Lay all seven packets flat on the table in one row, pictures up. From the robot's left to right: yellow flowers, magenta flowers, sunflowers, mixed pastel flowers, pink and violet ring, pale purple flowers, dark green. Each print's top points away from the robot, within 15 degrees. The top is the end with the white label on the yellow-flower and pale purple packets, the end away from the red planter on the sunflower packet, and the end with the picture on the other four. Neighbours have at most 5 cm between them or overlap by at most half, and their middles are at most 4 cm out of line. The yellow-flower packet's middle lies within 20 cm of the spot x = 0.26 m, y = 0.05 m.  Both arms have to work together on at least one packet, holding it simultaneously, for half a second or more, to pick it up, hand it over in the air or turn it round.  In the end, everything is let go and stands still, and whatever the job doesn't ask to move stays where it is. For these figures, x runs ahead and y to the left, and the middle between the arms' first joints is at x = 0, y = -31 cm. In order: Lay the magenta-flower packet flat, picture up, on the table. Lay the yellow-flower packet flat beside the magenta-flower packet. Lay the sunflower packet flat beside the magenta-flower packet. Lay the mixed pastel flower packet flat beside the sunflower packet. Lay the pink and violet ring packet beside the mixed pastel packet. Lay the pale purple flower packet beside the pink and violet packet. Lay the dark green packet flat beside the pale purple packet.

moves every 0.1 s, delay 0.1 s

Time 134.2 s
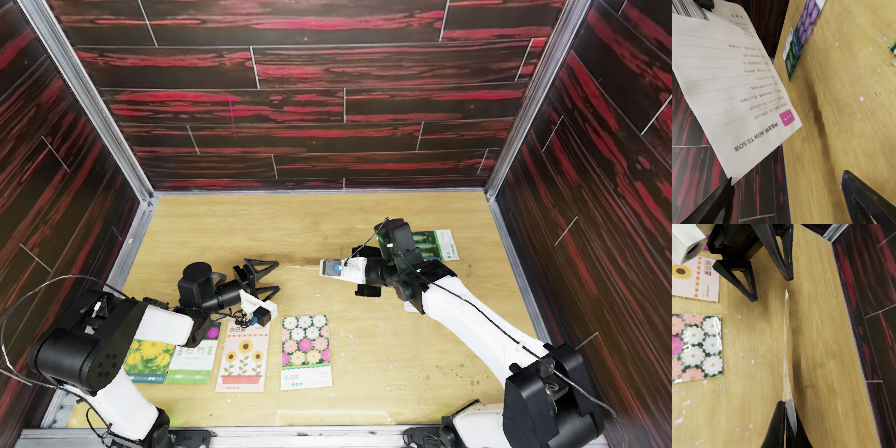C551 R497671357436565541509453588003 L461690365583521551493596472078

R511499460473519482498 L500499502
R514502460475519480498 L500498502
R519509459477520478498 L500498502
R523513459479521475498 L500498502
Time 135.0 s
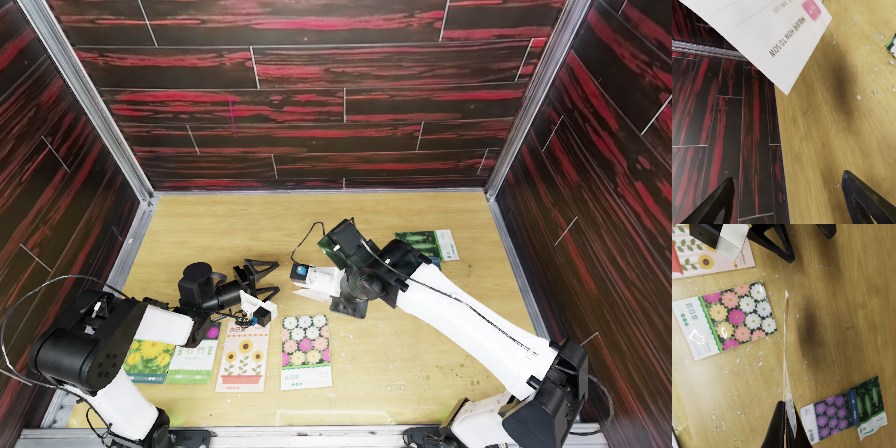C551 R498666337479592532525473593003 L461691365583521551493596472078

R537518470501519472498 L500498502
R537518475506518473498 L500498502
R536521480511516474498 L500498502
R536526483514514474498 L500498502
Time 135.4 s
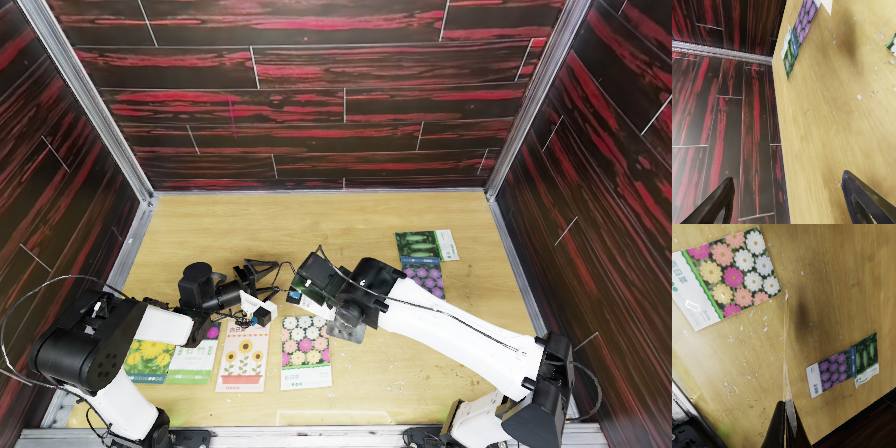C551 R503669329504592540528460587003 L461691365583521551493596473078

R534530487517512476498 L500498502
R530530491520510478498 L500498502
R524530494524507482498
R519529497526504485498
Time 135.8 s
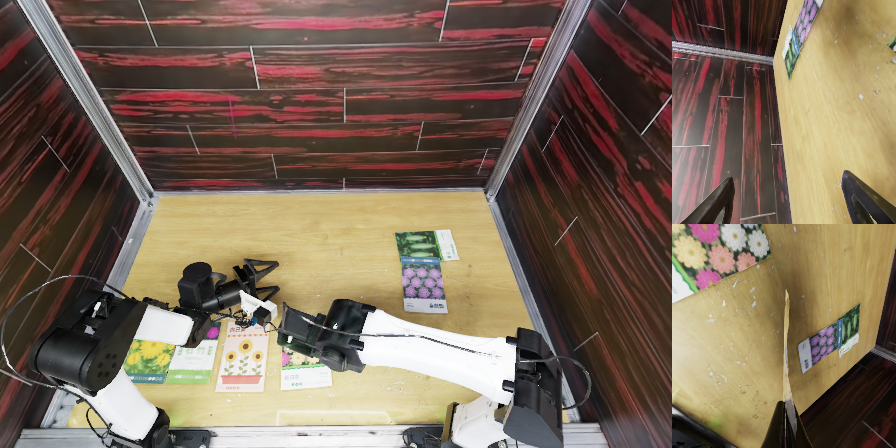C551 R508679324525580555522440577003 L461690365583521552493596473078

R512529499528500489498
R507529500529498492498
R501529500529495495498
R498529499528494498498
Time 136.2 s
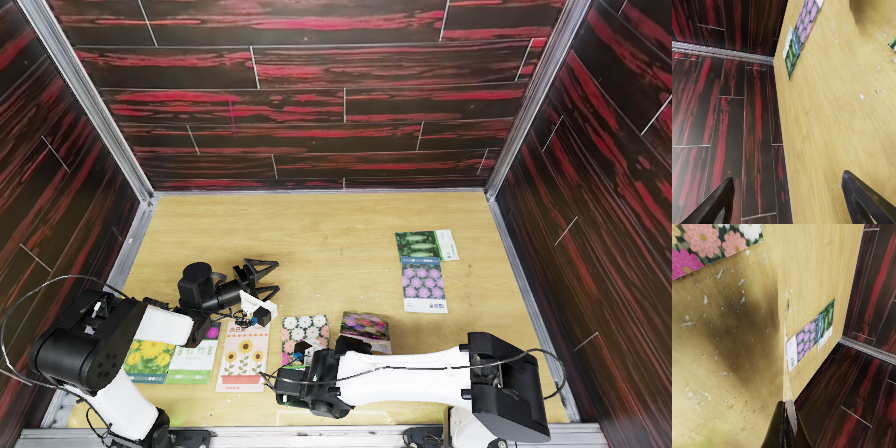C551 R508689322529560574511421560003 L461690365583520552493596474078

R500518502521496500498
R499515502518496501498
R499513501516495501498
R502513499514495498498
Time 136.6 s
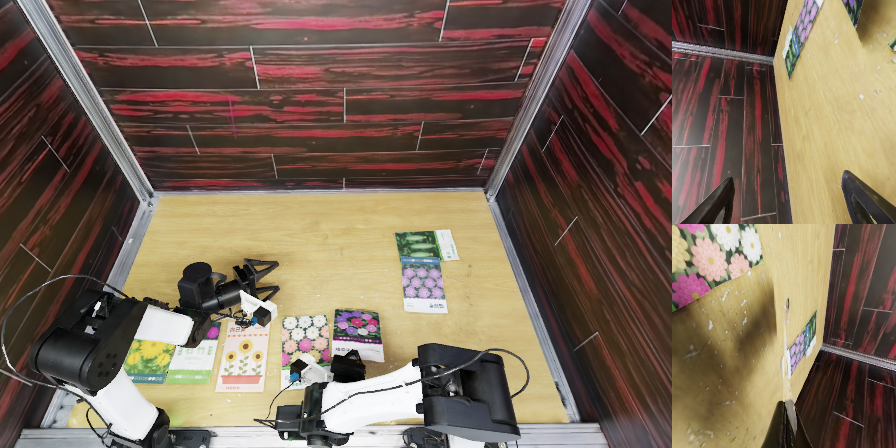C551 R505695321523548585510412547003 L461690365583520552493596473078

R506514500510496497498
R509511502508499498498
R510510502506499497498
R511510501505499496498
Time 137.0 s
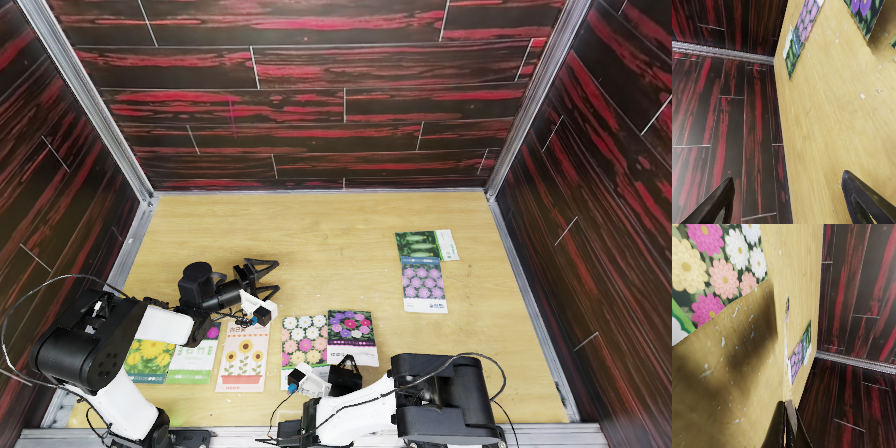C551 R503700320518541590510409539003 L461690365583520552493596474078

R512507501504499495498
R513507502503500494498
R514508502503500494498
R515509502502500493498
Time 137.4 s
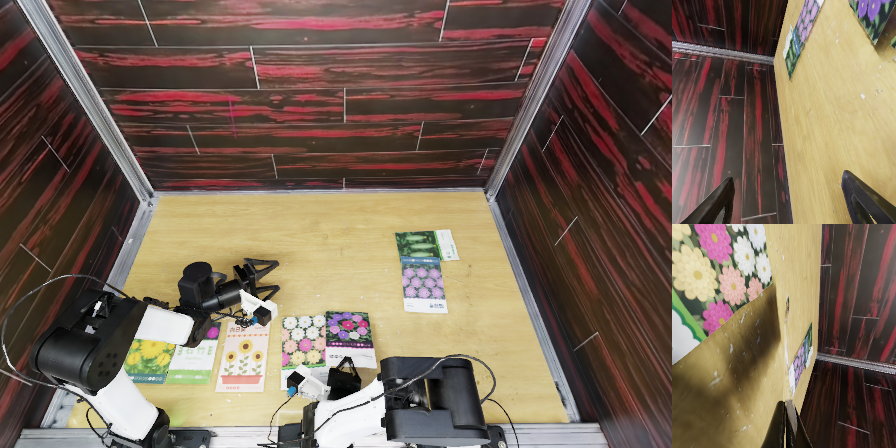C551 R502703320517540590511408538003 L461690365583520552493596474078

R515508501502500493498
R514505501502501493498
R515503501502501493498
R515501501502500493498
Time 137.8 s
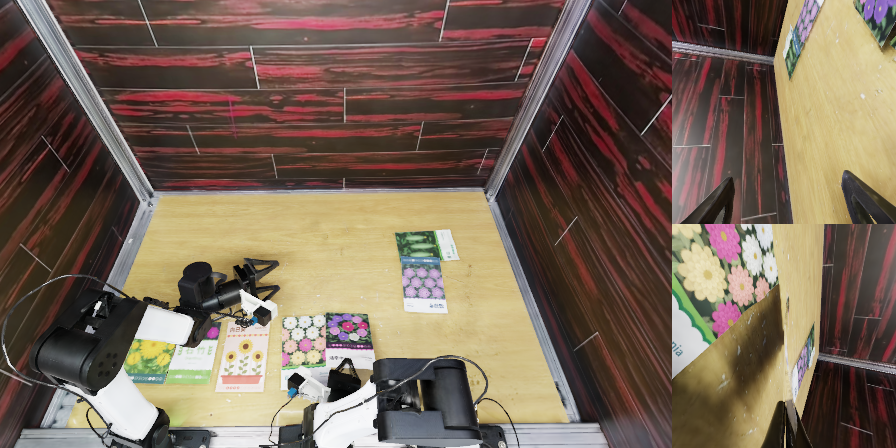C551 R502705320517539590511408538003 L461690365583520552493596474078

R515500501502500493498
R515500501501500493498
R515500501501500493498
R515500501501500493498
R515500501501500493498
R515499501501500493498
R515500501501500493498
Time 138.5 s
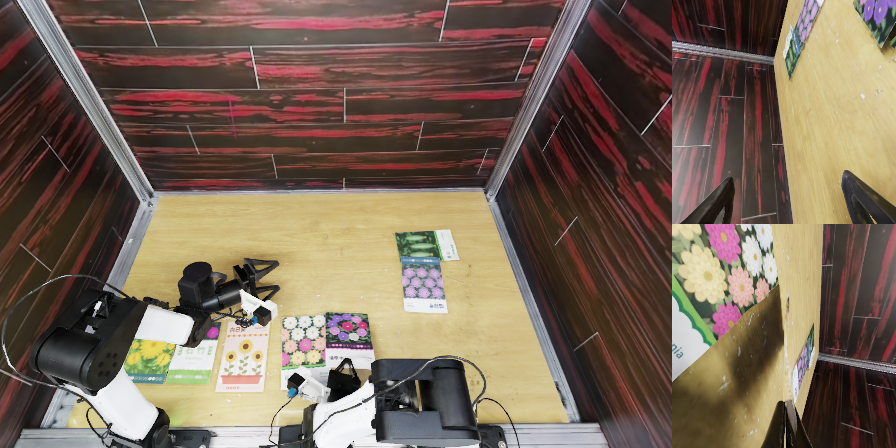C551 R503705320517539591511408537003 L461690365583520552493596474078

R513499501501501494498
R511498501501501494498
R511498501501501494498
R511498501501500494498
R511498501501500494498
R511498501501500494498
R511498501501500494498
R511498501501500494498
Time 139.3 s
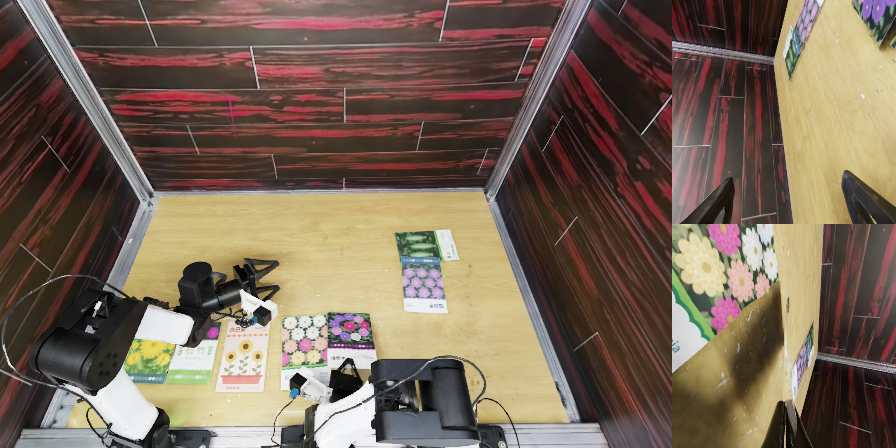C551 R503705320517538591510408537003 L461690365583520552493596474078

R510498501501500495498
R507498500501500496498
R504498500
R502498500
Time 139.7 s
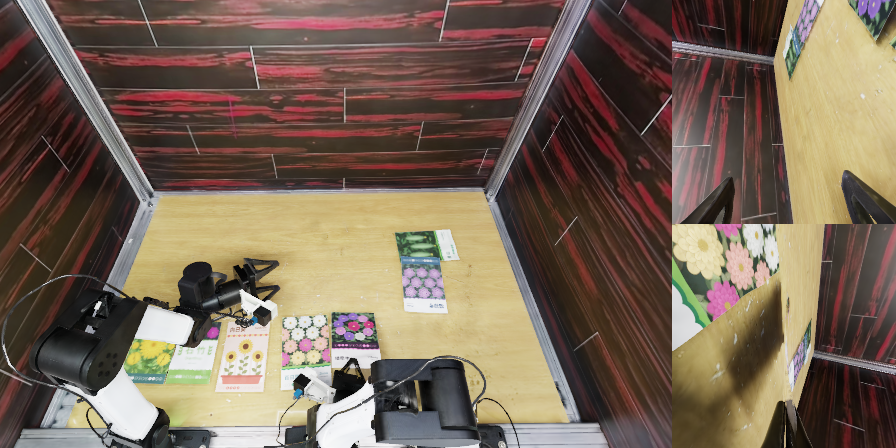C551 R505705320519537591506407537003 L461690365583520552493596474078

hold
hold
hold
hold
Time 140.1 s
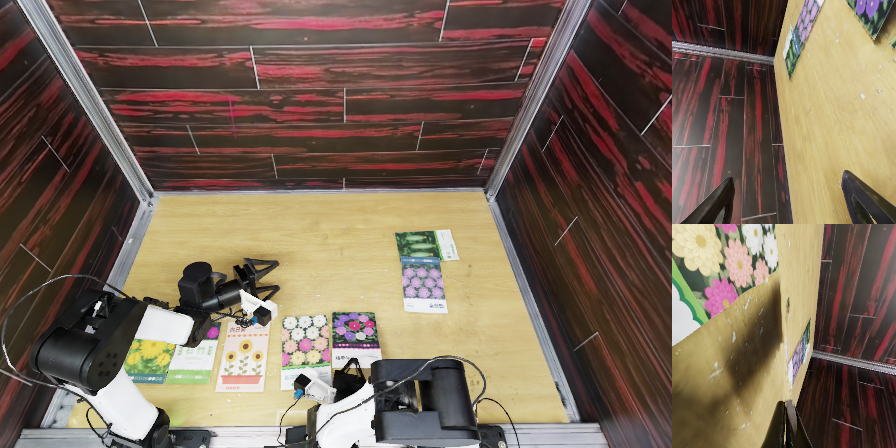C551 R506705320519537591506407536003 L461690365583520552493596474078

hold
hold
hold
R498500497
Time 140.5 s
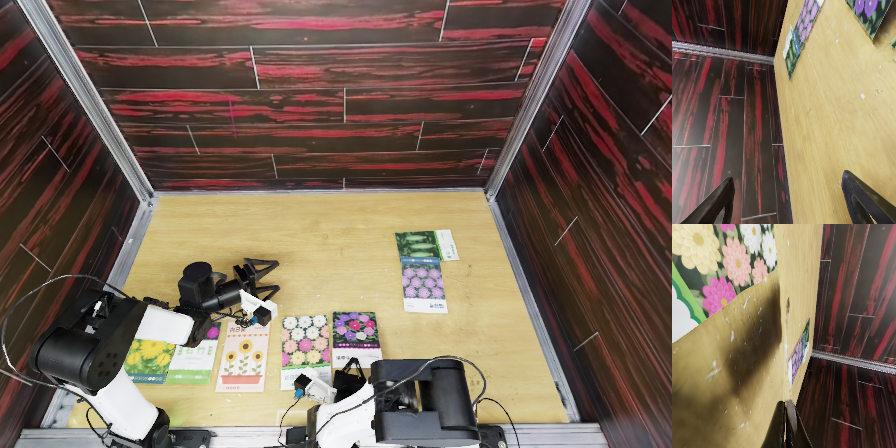C551 R506705320519536591506407536003 L461690365583520552493596474078

R496499493
R494499490
R493499489
R497500493499501500540
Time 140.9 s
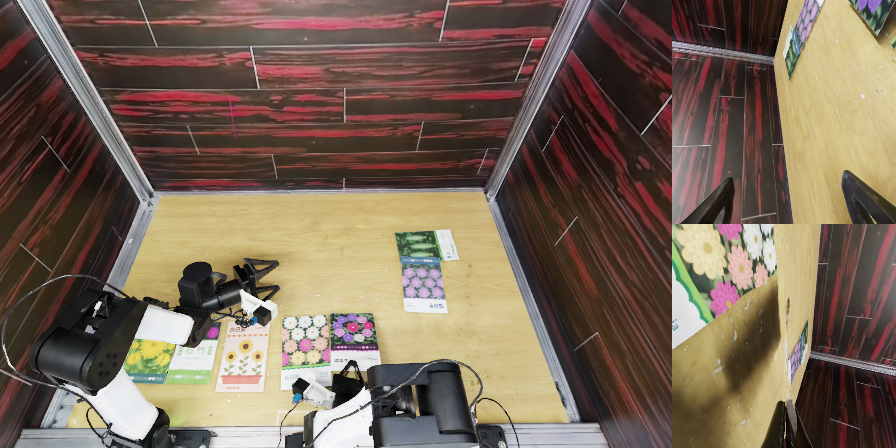C551 R504704318517535592505406535003 L461690365583520552493596474078

R500501496498502500540
R502503499498502500540
R501503499498502500540
R501503499497502500540
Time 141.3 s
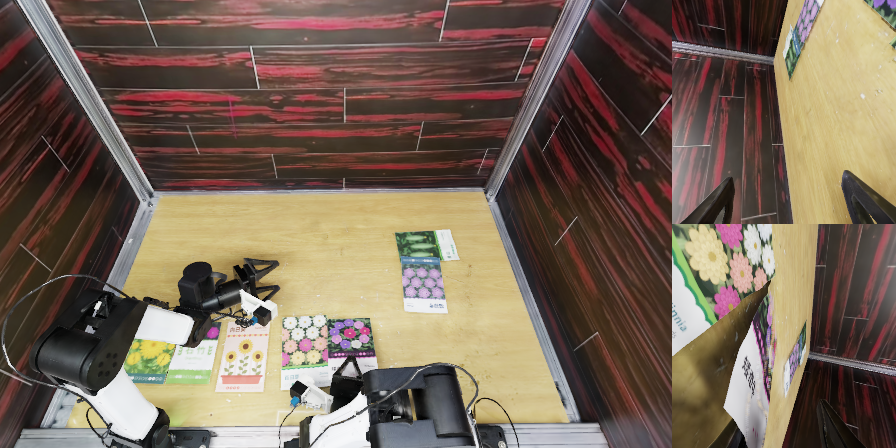C551 R504703317517535592506406534067 L461690365583520552493596474078

R501503499497502500528
R501504499497502500512
R501503499497502500500
R501503499497502500500
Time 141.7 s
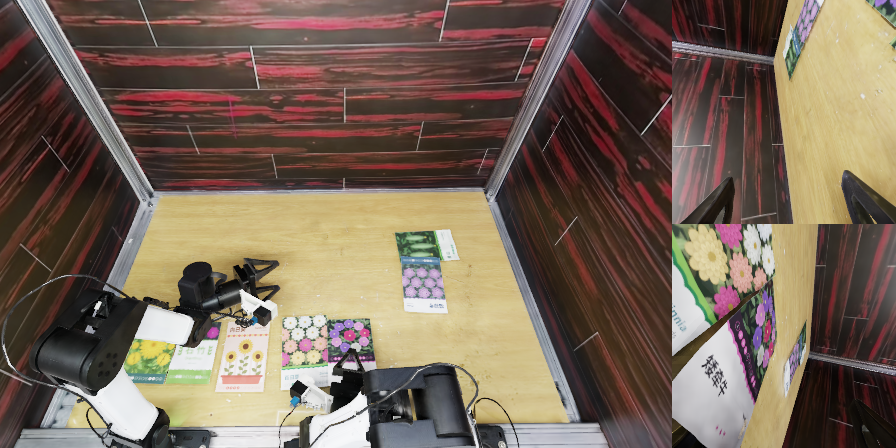C551 R504703317517535592506406534095 L461690365583520552493596474078

R501504499497502500500
R501504499497502499500
R500498492497502500500
R498492485497502500500
R497484479497502500500
R499480477497503499500
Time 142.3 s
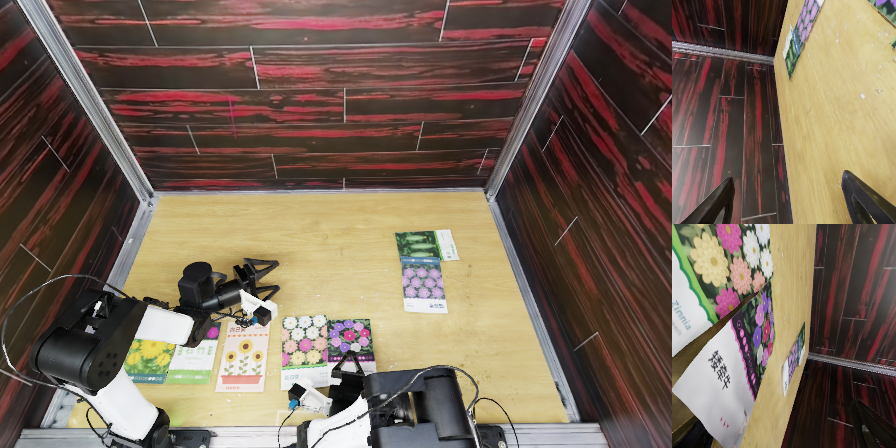C551 R502700314515535593506406534095 L461690365583520552493596474078

R505476481497505498500
R509472484496507497500
R517480497491514495494
R524488507486520493494
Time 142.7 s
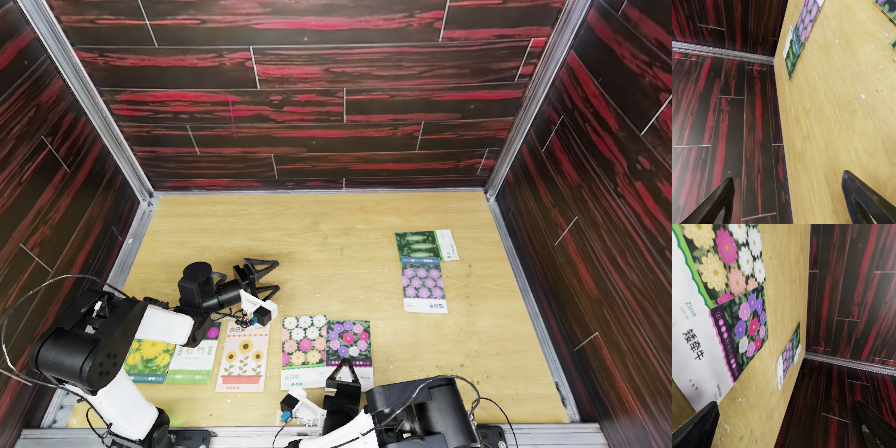C551 R500694309516535592506406535094 L461690365583520552493596474078

R529497515482523493490
R531502518480524492493
R529505516477522493489
R526505514476520495492
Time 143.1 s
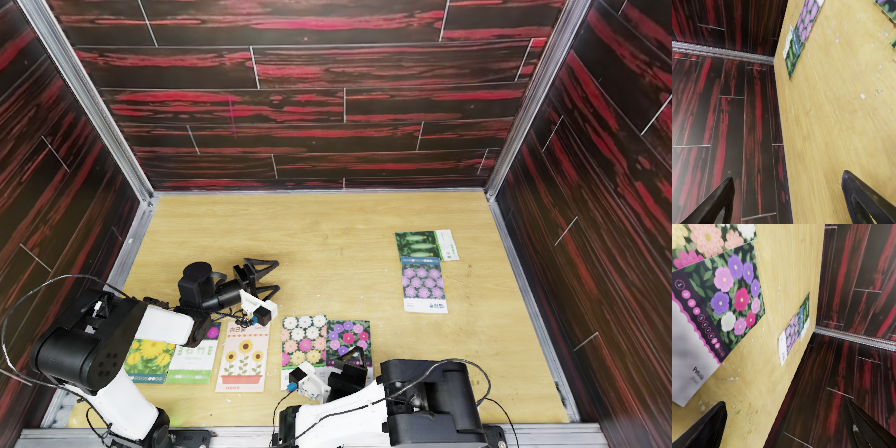C551 R508693315537545581510411544082 L461690365583520552493596474078

R525506513474519497489
R523506513473518500493
R521507513473517503489
R518508514473516506492
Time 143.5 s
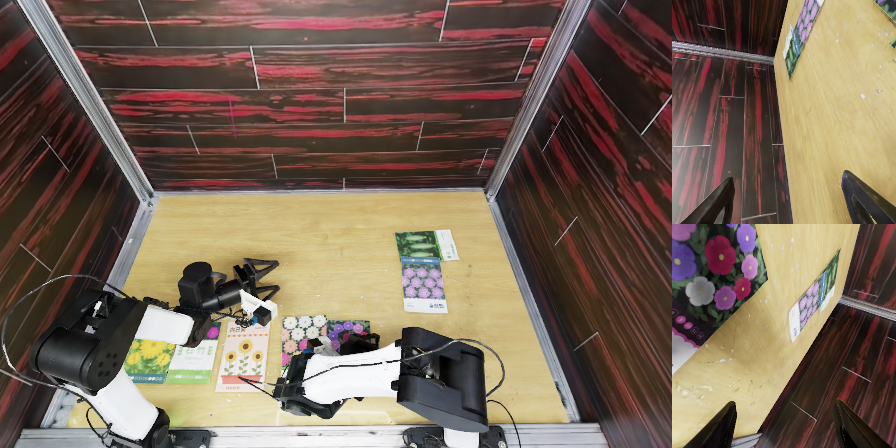C551 R519694323558558557520422560066 L461690365583520552493596474078

R517509515473514509489
R515509516473513512492
R514509517473511516488
R512508518475510519492
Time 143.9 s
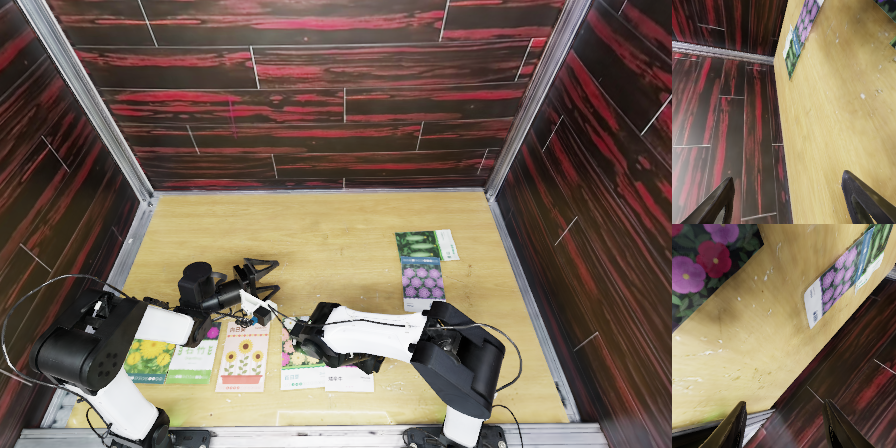C551 R527696329563570534534436569054 L461690365583520552493596474078

R511508520477508522487
R510507522479507524491
R509507524481505527487 L514500498500502501500
R508506527484504530491 L528500496501505503500
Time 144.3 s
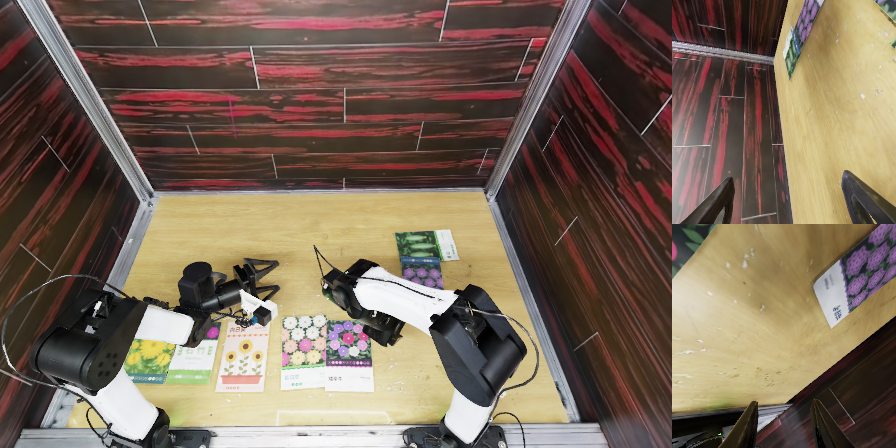C551 R538698337553585504557461572036 L461690365583520552493596474078

R505505526488502530486 L541501494501507504506
R501504525493500530490 L544503494501507505506
R498503524496498528495 L541506495500506506500
R498503526499497528490 L539507495500505506500
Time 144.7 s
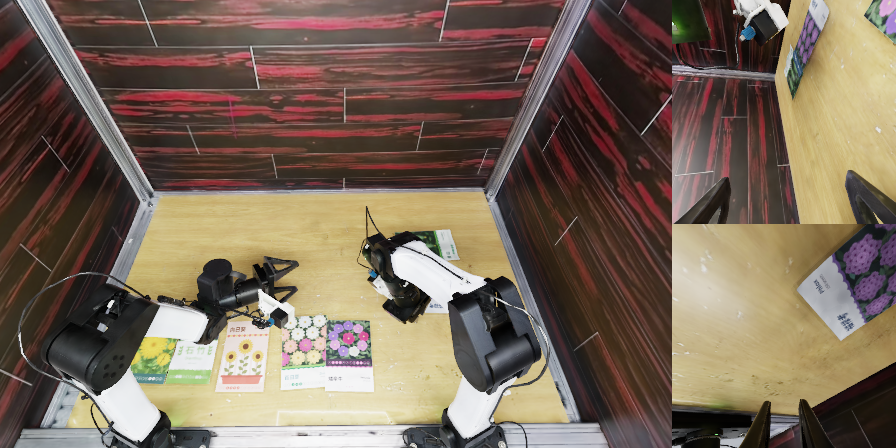C551 R546701343534594490570482570022 L476688363588521543488597478084

R499501529501498528490 L540507495500505506500
R501502531503498527495 L539508495500506506500
R501502532506497527494 L540508495500506507507
R501504533507496527494 L540508495500506507507
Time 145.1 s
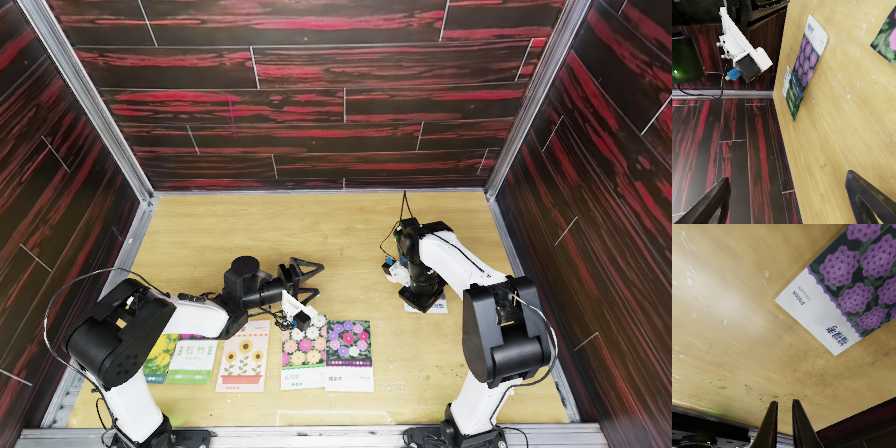C551 R551701349515598489574496567008 L490689361590524537482597481087

R502503534509496526500 L540508494500506507500
R502503536512496525496 L540509494500506507500
R502501538515496525500 L540509494500506507500
R503500538516496524500 L540509494500507507500
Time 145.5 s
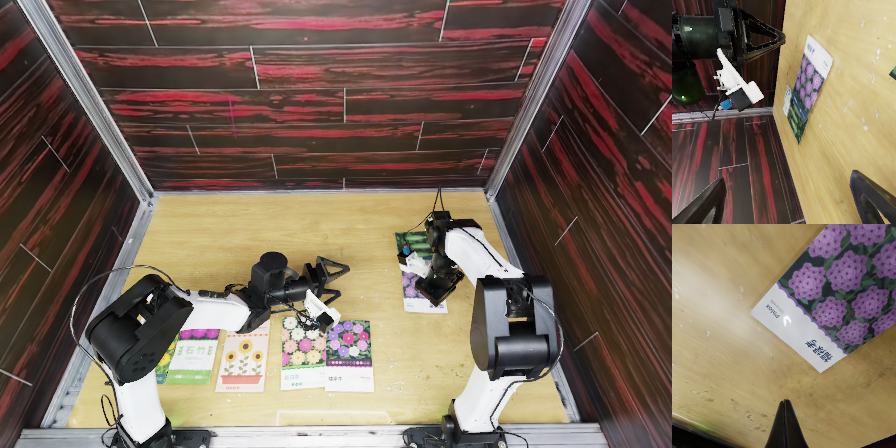C551 R556703355497600494576506565000 L505688359592527530476596485090

R504500539518495522500 L541509493500507508500
R505500539520495521500 L541510493500507508500
R505499540522494520500 L540510492500507508500
R506499539524494518500 L539517494500506507500
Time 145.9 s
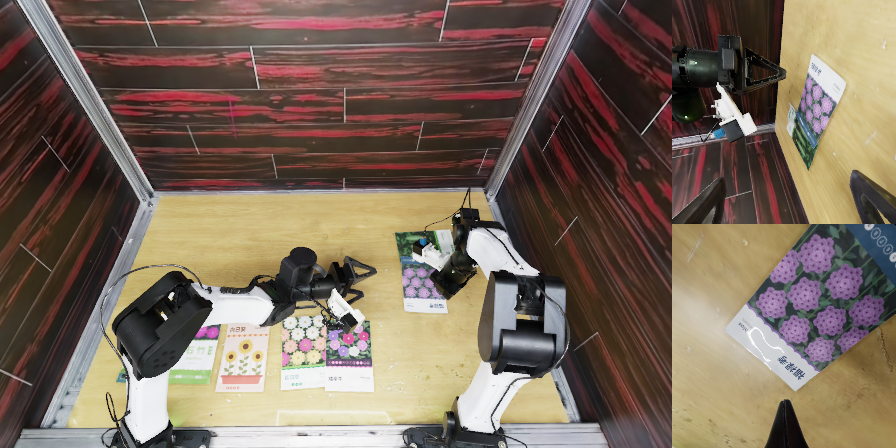C551 R561703362484599505576509565000 L518688358593530524472595489090

R506501537524494516500 L536522496500505507500
R505500535523494514500 L531525497499504507500
R501498531519494512500 L520521497499502506500
R498500526517494510500 L515518499499501504500
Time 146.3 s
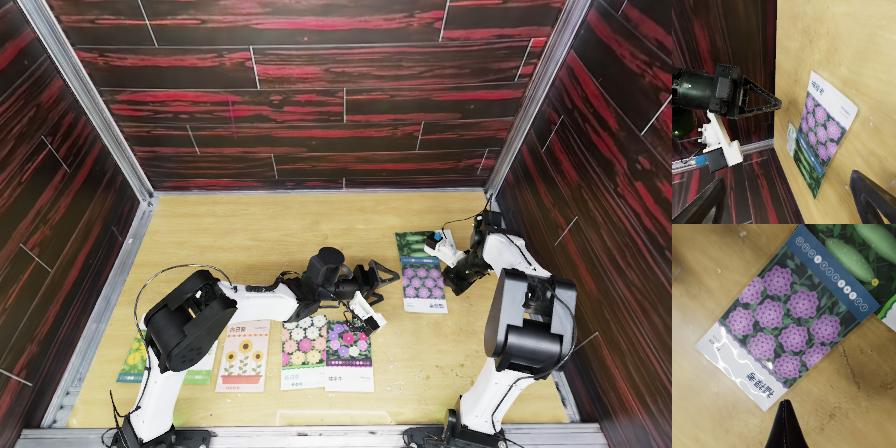C551 R567705369474594521575506566000 L531693357592534518466594492090

R496503521514495509500 L512516501
R496505518513495508500 L513517502
R497505517512496507500 L511517500
R497503517511496506500 L510513499
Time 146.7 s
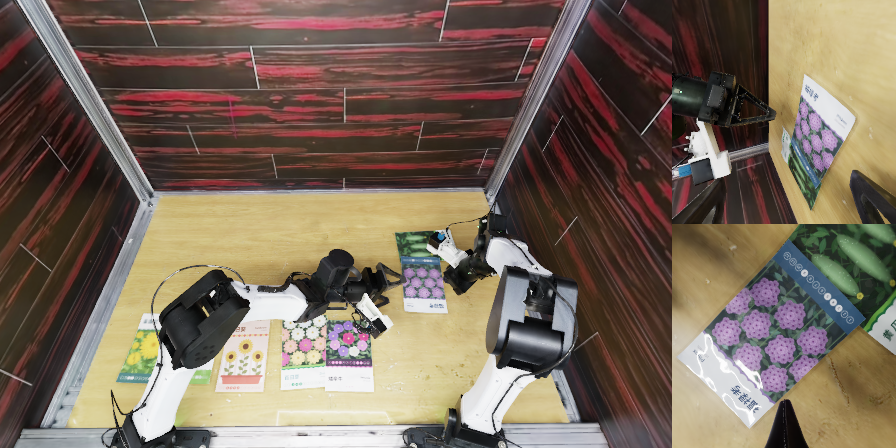C551 R567707372471592526574504567000 L534698358591536518465593491090

R496500516510496506500 L508507499
R496501514509496506500 L508505500
R496503512508496506500 L508505500
R495505510507496506500 L508507500
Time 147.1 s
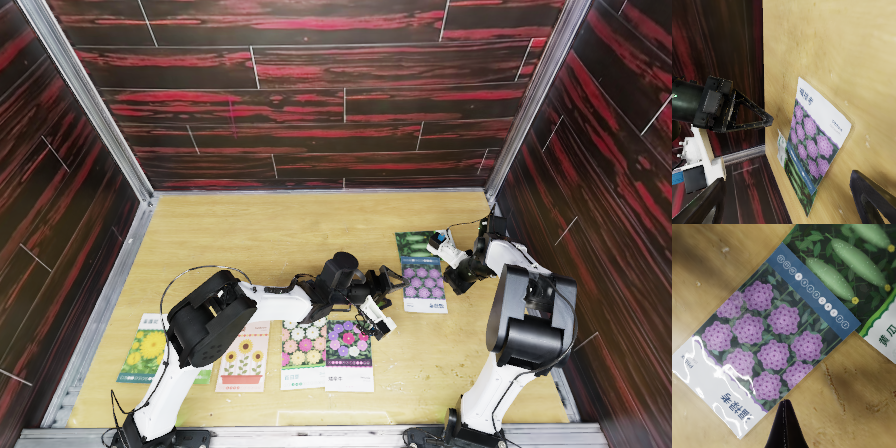C551 R568709373471591528574502568000 L536700358591537518464593491090

R495506510507497506500 L508508499
R495503510507497506500 L507505499
R495500511508497506500 L505502499
R495497511508497506500 L504500499
